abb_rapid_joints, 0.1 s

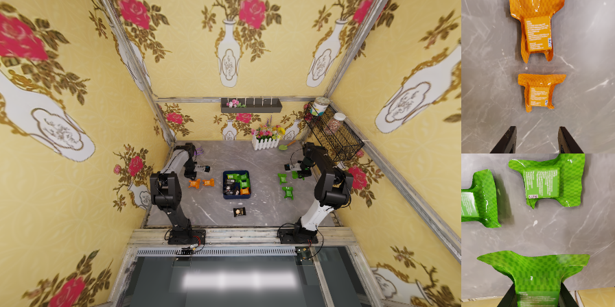R joints -13 105 85 -70 2 -95, 332 -387 104, 0 -4 -100, 99 -14 1, 30. L joints -1 103 85 -73 0 88, 327 303 111, -2 1 -100, -100 -3 2, 41. Camera -130 55 882, 64 1 -77, 0 -100 -1
T_ROB_R: MoveAbsJ [-12.7,105.1,85.1,-69.5,2.4,-94.7], vmax, fine, tool0;
T_ROB_R: g_MoveTo 30.3;
T_ROB_L: MoveAbsJ [-0.9,103.4,84.6,-72.5,-0.4,87.9], vmax, fine, tool0;
T_ROB_L: g_MoveTo 41.4;

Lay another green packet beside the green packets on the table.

T_ROB_R: MoveAbsJ [-16.2,110.5,83.0,-62.3,0.3,-100.1], vmax, fine, tool0;
T_ROB_R: g_MoveTo 28.0;
T_ROB_L: MoveAbsJ [-8.0,102.5,86.3,-76.1,1.0,78.3], vmax, fine, tool0;
T_ROB_L: g_MoveTo 40.8;
